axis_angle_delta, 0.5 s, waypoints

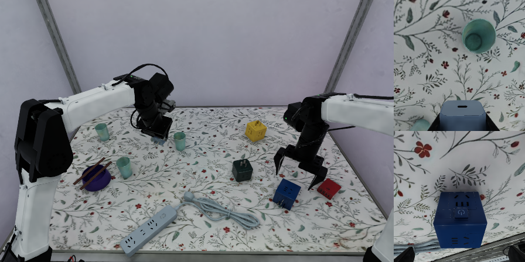R 265 -274 90, -21 14 -97, -58 -82 0, 94. L 414 148 128, 29 -9 -95, -38 -93 -2, 38. Camera -162 1 650, 76 3 -65, 2 -100 -2

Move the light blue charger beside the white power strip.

right rotation: -0.41 0.86 -0.31 0.1
left position: -11.0 3.0 -1.3; rotation: -0.08 -0.02 -1.00 25.4; gripper: 2.4
